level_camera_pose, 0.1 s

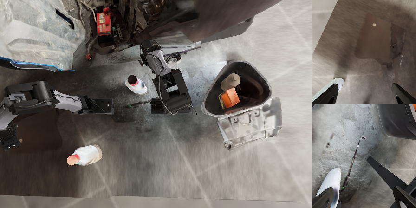R -16 1001 275, 30 95 -7, 60 -24 -77, 92. L -764 920 -35, -40 90 -18, -41 0 91, 84. Camera 1362, -7 99 13, 100 7 0
R496750319530595493560476423092 L309730241460590482459500591084

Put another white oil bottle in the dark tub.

R475746320529594516572489432092 L309730241460590482458500591085
